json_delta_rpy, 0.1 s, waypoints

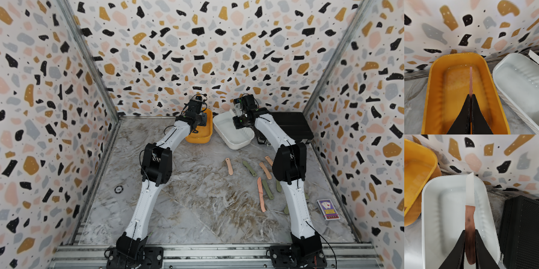R 602 -147 117, 60 9 -80, 30 -95 11, 16. L 639 61 118, 76 -23 -61, -23 -97 9, 4. Camera -126 67 871, 65 -1 -76, -1 -100 1

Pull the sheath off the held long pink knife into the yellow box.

{"right": {"position": {"x": -3.0, "y": -0.4, "z": -2.9}, "rotation": {"roll": 0.0, "pitch": 0.6, "yaw": -0.2}, "grip": 0.00}, "left": {"position": {"x": -0.7, "y": 0.1, "z": 2.6}, "rotation": {"roll": -0.2, "pitch": 0.0, "yaw": -0.1}, "grip": 0.00}}
